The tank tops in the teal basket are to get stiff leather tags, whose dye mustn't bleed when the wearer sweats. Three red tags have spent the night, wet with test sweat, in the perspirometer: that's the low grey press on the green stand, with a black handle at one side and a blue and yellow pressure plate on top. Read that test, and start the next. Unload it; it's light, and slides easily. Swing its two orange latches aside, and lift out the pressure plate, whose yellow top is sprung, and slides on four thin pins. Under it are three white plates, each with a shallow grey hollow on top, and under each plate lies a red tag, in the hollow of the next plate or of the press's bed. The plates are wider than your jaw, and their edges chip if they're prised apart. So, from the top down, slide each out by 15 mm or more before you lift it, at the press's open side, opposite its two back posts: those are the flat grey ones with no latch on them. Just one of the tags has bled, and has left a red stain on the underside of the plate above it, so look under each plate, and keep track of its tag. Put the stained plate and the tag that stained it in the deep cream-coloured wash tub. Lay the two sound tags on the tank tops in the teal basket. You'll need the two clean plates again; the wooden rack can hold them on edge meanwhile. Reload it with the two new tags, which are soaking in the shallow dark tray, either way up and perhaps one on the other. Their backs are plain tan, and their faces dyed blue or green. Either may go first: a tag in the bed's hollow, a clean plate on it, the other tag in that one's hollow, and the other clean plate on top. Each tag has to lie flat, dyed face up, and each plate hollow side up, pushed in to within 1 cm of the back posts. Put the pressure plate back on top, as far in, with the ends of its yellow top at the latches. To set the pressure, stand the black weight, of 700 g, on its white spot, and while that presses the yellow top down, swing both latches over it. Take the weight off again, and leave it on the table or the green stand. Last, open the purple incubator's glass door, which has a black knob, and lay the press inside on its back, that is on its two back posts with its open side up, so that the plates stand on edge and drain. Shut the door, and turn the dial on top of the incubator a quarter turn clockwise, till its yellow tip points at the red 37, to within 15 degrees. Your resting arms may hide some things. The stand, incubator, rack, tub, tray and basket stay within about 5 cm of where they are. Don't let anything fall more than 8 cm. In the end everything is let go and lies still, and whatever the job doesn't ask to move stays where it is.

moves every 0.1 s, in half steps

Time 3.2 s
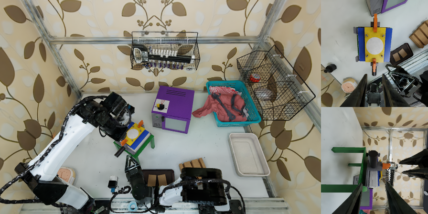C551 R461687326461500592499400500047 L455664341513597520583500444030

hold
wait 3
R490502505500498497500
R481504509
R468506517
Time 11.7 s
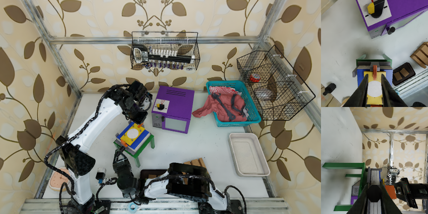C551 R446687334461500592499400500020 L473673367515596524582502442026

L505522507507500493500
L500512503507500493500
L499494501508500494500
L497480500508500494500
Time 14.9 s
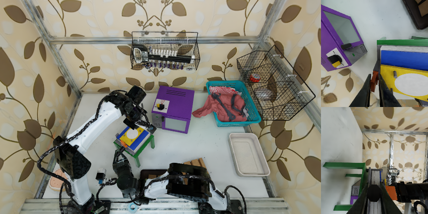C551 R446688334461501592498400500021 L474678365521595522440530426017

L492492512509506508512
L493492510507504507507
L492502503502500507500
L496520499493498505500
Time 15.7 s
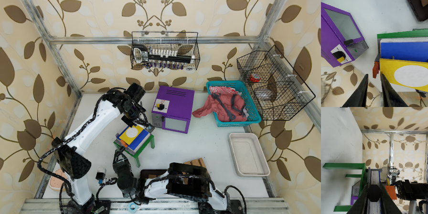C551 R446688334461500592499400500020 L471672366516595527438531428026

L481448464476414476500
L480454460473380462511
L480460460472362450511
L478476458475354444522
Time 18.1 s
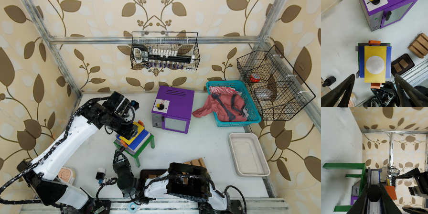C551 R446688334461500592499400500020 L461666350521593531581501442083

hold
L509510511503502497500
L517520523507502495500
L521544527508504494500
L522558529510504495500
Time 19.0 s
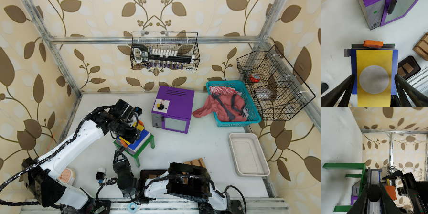C551 R446688334461500592499400500020 L463679352522592531581500441083

L500496503
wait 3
L500498503
hold
hold
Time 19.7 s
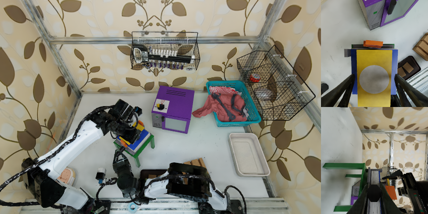C551 R446688334461500592499400500020 L463678352522592531581501441083

hold
hold
hold
hold
hold
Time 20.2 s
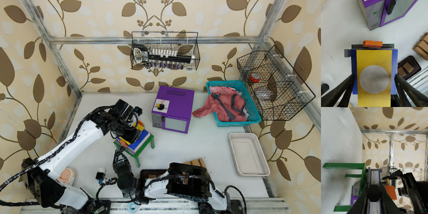C551 R446688334461500592499400500020 L463678352522592532580501441083

hold
hold
hold
hold
L499502501500500500467
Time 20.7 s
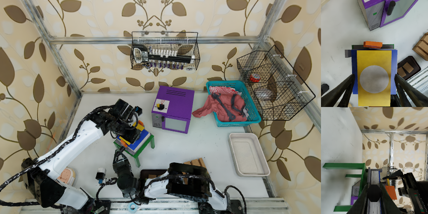C551 R446688334461500592499400500020 L463678352523592532580501441075

L499500501500500500467
L500500500500500500483
L501502499500500500487
L500500500500500500487
L500500500500500500487
L503492506508500494490
L509482511518500486490
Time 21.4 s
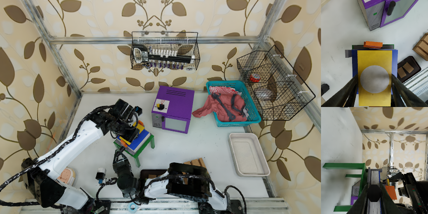C551 R446688334461500592499400500020 L463678353523592533580501441064

L510472512527500479490
L509462511536502473490
L509458511541502470490
L510456509544502467490
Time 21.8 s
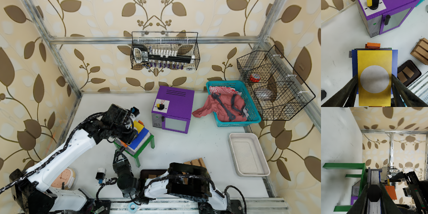C551 R446688334461500592499400500020 L463675352532584545580502440064

L507462507537500471490
L506464505530500476490
L495468493500500497490
L486472479474500517490
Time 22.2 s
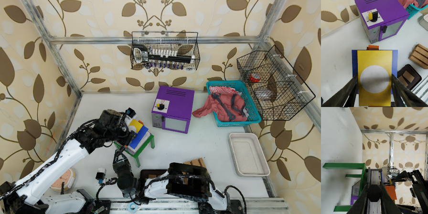C551 R446688334461500592499400500020 L463671351537577552580502440064

R500500500500500500540 L484464479459498527490
R500500500500500500540 L481466480453498530490
R499500499499498501536 L445474495460486520490
R496496499497496506514 L406474511469474510490
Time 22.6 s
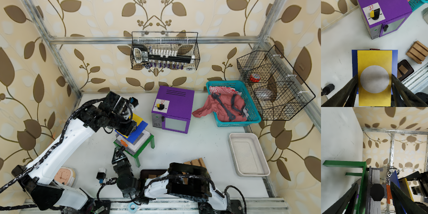C551 R447688335462501593496400500065 L463663354528587540581501441064

R494496497497496506507 L368484526477470501490
R494494497499496507500 L363486534486474495490
R494492497499496507500 L369518537487484493490
R496492499499498507500 L379544538490492493490
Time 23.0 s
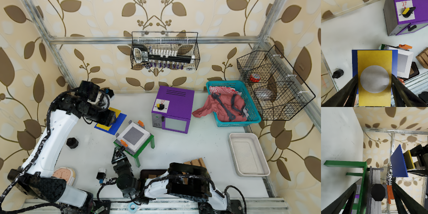C551 R447689335462502593496400500072 L435660362519590538592496462064

R509490487499500507500 L393582534493488496490
R523488478499500507500 L405610530499480499490
R548484457500496506500 L432630524506472503490
R562472435500492506500 L447622522517464505490
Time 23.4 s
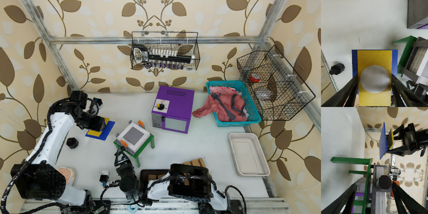C551 R451691331460504592494400501072 L419683363514594531596494474064

R572450427496468507482 L460614520523462507490
R576434434490448507482 L460614523526460507490
R585438461487436505473 L460618517523464507490
R583452478487430499482 L459622512520468505490
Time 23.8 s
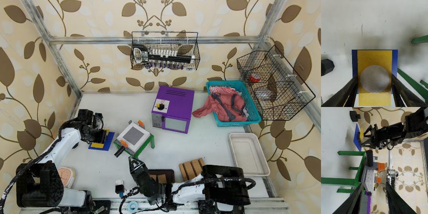C551 R466681323440505580497400504042 L415707359505594533599498489064

R582486502490432493479 L469596510516478504490
R582516508495432487487 L481574512513486501490
R581528512495440487493 L489550515510492501490
R578528509498446487500 L493540507506494500490
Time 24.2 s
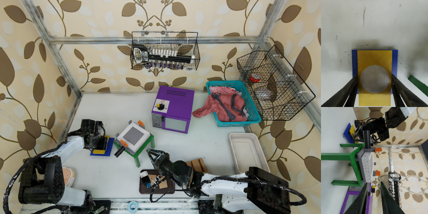C551 R485680331424508565495400507025 L413719358503594535600500494064

R539514517503462494500 L493526502503496500490
R503508527507478498500 L494516497500496500490
R474520520504486496500 L494510495
R470510518504494498500 L495510493
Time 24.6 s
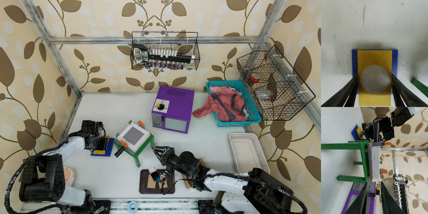C551 R488687336420515557489401511025 L413721359503593536600500494064

R479480514510498504500 L495510493
R488468510512500508500 L495510493
R493470507510500507500 L495510493
R495476506510500504500 L495510493
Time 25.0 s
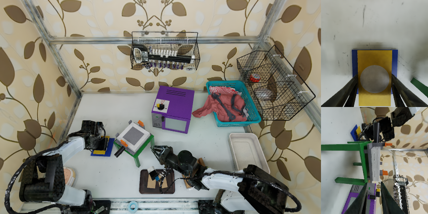C551 R487686337419513557491401510025 L413721358503593536600500494064

R496480504509500502500 L494508495
R496480504509500502500 L496506496
R496480504509500502500 L497504497
R496480504509500502500 L499504499
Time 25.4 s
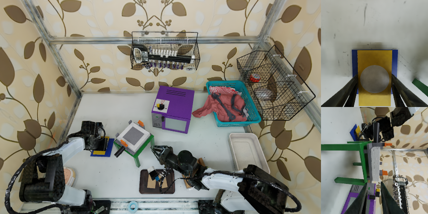C551 R487686337419513557491401509025 L412722358502593536600500495064

R496480504507500504500 L500504497
R496484504 L500502497
R497492503 L500502497
L500502494
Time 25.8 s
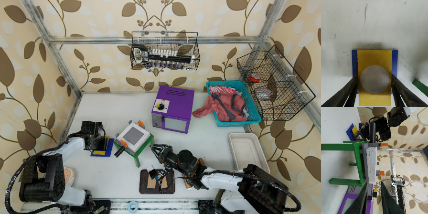C551 R486684337419510558492400506025 L412722359502593536600500495064

L501502496
L501502496
L501502496
L500502497
L500502497497500500521
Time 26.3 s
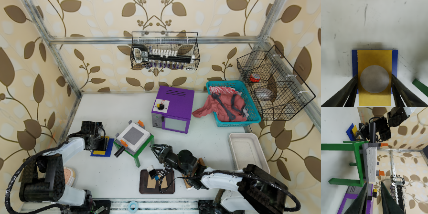C551 R486684337419510558492400506025 L412722358502593536600500496066

L500502497497500500521
L500502497499500501515
hold
L500496503
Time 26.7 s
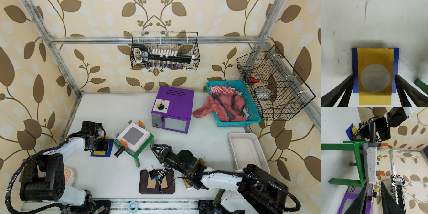C551 R486684337419510558492400506025 L412723358501594534600500496084

L503496503
L504486493499500499500
L502474483493500499500
L508436480490504496500
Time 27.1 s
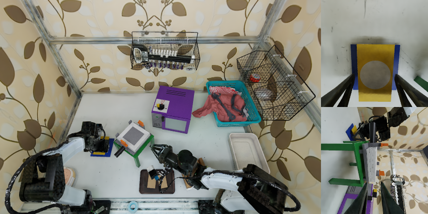C551 R486684337419510558492400506025 L412723356501595532600500496084

L515398487491506495500
L534364510495514490488
L552356515494520483488
L570362515492524482484
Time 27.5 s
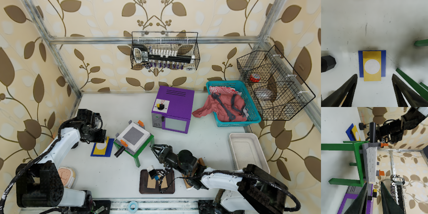C551 R486684337419510558492400506025 L415700361505594534600497492070

L578372512489524482490
L591390499488528489484
L599398490490528493489
L610414460492536500484
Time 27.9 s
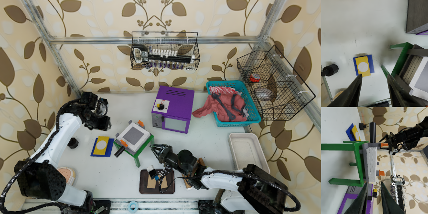C551 R486684337419510558492400506025 L430680365514593533597494477050

L613426441492540506489
L610448422492544512493
L604460416494544516500
L586474424496538516500
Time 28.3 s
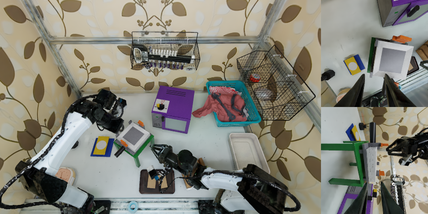C551 R486684337419510558492400506025 L450671354518595527588497452040

L569476436499532513500
L546482461500520508500
L532484477502512504500
L515490492
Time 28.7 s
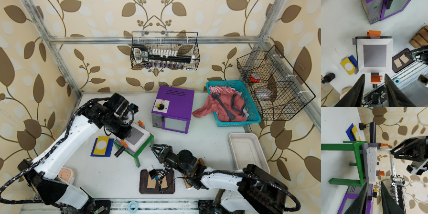C551 R486684337419510558492400506025 L459668347518595524580500441040

L507492498
L504492501
L506492503
L506490503
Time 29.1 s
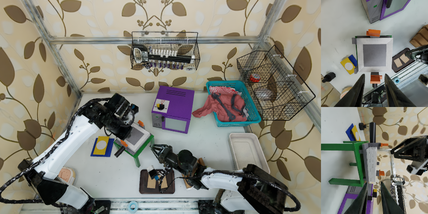C551 R486684337419510558492400506025 L459668347517595524581501441040

L506490503
L503492503
hold
hold
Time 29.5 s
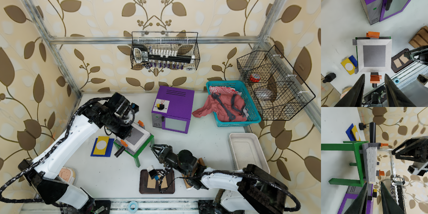C551 R486684337419510558492400506025 L459667347518595525580501441040

hold
R492498506 L499508513499504499500
R482496514500504500500 L498516523497506497500
R468492523 L490540553493508496500
R459490527 L480558582490506496500
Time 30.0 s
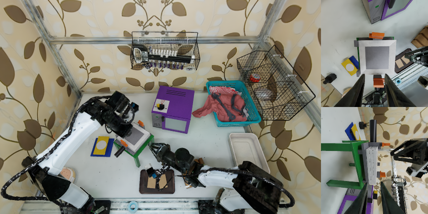C551 R483684340420511558491401507025 L457671351516596522580500441040

R460492526 L481568580490504496500
R464494519 L490570564494504495500
R474496511 L500550530497506494500
R476496508 L500540506497504494500
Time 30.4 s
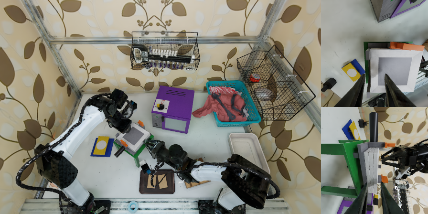C551 R478685344420512559491401508025 L454681360515597518581498442040

R483492504 L503526500498504496500
R489490500 L501518499
R494486497 L503508500
R496488496 L501506499
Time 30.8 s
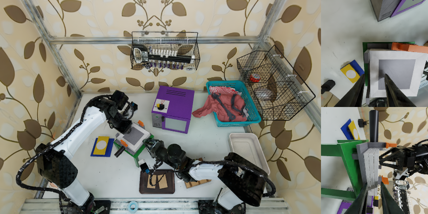C551 R477686345420512559491401508025 L454683360515597517581498442040

R494490495 L500506497
R494490495 L498506496
R496490496 L500504497
R499494499
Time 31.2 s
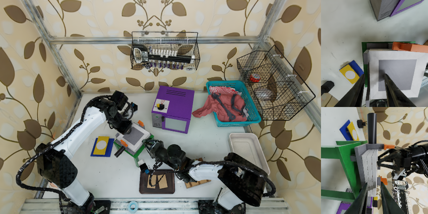C551 R476685344420511559492401507025 L454684360516597516581497441040

R500496500
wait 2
L503496494
L507494490497498500500
L515494487
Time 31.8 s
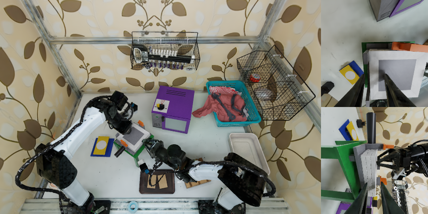C551 R476684344420510559492401507025 L454684360517597517580496441040

L522494482499496499500
L531494475
L535494470
L530494473
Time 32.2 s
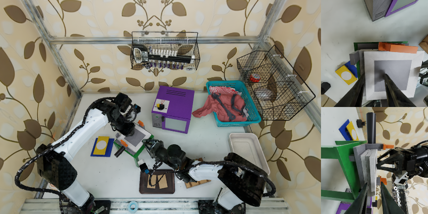C551 R476684344420510559492401507025 L458684357518597516580495440040

L526494478501496501500
L512494487
L505494494501498501500
L500494497
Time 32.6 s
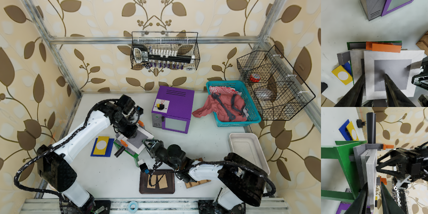C551 R476684344420510559492401507025 L462684355518597515580495440040

L499494499
L493480493499498504500
L485466486496498507500
L481430477499496507500
L477404468503496508500
L480400460509496508500
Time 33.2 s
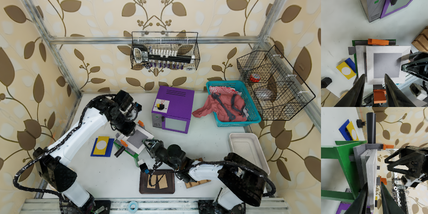C551 R476684344420510559492401507025 L461676353518597516580495440040

L482406454510496507500
L486428462510496504500
L491448478509496502500
L493472490504496504500
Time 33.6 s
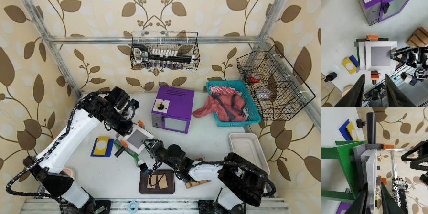C551 R476684344420510559492401507025 L460663348518596522580499440040

L496486496503496506500
L496492499
L496494502
L497494503
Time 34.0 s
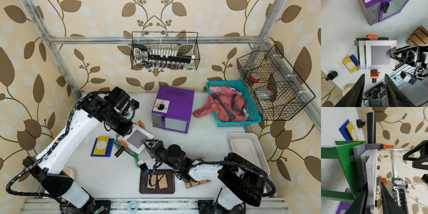C551 R476684344420510559492401507025 L460662347517596522580500440040

L497494503
L497494503
hold
hold
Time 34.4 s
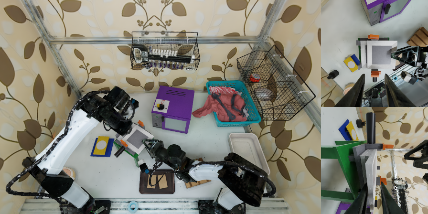C551 R476684344420510559492400506025 L459661347516596524581501441040

hold
L501504501
L503504503
L503502503
hold
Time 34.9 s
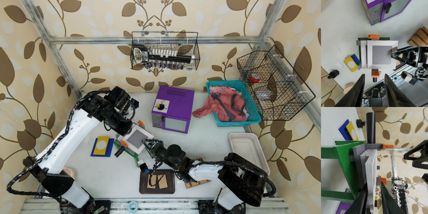C551 R476684344420510559492400506025 L459661348515596523581502441040

hold
hold
hold
R500502500499500499487
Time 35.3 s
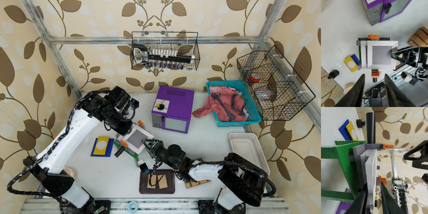C551 R476684344420510559492400506025 L460661348515596523581502441040

R500504500501500499487
R500504500500500497482
R500504500500500500488
R500504500500500500494
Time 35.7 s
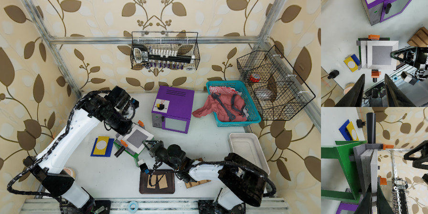C551 R476684344420510559492401507007 L460661348515596523581502441040

R500504500500500500494
R507494495503500503494
R512486492506500505494
R540494471503500503494
R564502453501500499494
R584502438497500494494
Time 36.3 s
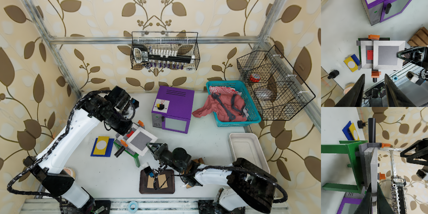C551 R483683339420510559493400506007 L460661348515596523581502441040

R588506437494502492494
R587510444484504491494 L501498496504502490500
R586522451473510491494 L504498493506502481500
R584532468453518495494 L492498473513502465500
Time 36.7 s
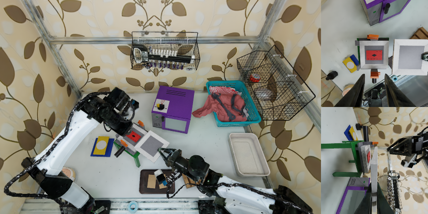C551 R496676330420507560497400509007 L460663346519595524581499441040

R581542479438524500494 L483494457518502451500
R580552489424530503494 L469492439520500442500
R579544494417534508494 L470490432523502440500
R578530495413538512494 L473496432520504440500
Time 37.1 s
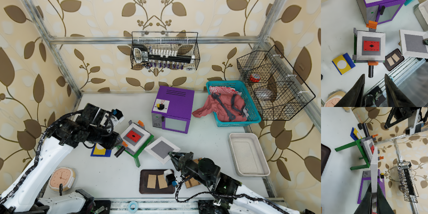C551 R508676326426521564507408539007 L451664334540586532581484444040

R576526494409542514494 L474504430517508443500
R569534490403544509494 L479506443515508451500
R564536486401542507494 L485508448514508458500
R557534482401542504494 L493504466511508470500
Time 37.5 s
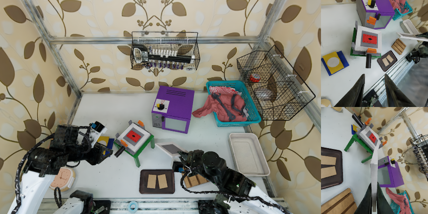C551 R518675326437544564525433570007 L443665324556572541579470446040

R553538478400540500494 L496506478508506480500
R545534468400538500494 L502504491505506488500
R544530464401538499494 L504506496503504494500
R542524457404540501494 L506504497501504496500
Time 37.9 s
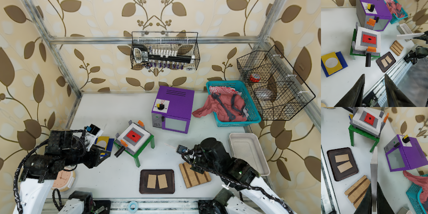C551 R525676325450570551543469585007 L442665323559569543577468445040

R543520453402540503494 L506506497
R542518451405542506494 L506506497
R540516450407542507494 L506506497
R535520453410544510494 L506506497
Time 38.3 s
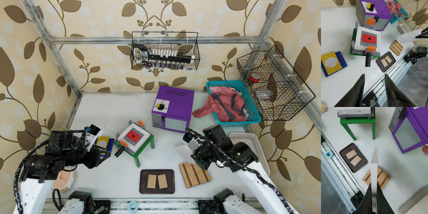C551 R532677323458586529564505577007 L442666323559569542577468445040

R534520457411546511494 L504502498
R532530465414548511494 L504498501
R531536472416550512494 L503496503
R530548479420548511494
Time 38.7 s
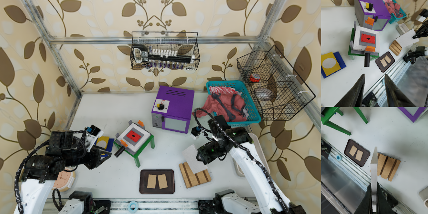C551 R538682322461592507580530552007 L442666323560568542576467444040

R529554483425548510494
R515548484448530509494
R505542477466514507494
R496524475480504507494
